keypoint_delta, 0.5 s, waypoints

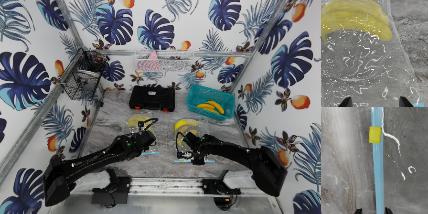R 222 833 256, 1 100 -2, 3 2 100, 24. L -96 729 344, 3 75 66, 100 1 -5, 50. Camera 878, 1 78 63, 100 -2 0

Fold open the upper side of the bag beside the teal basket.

R501519500501501507500500499 L499500500505502498496501499
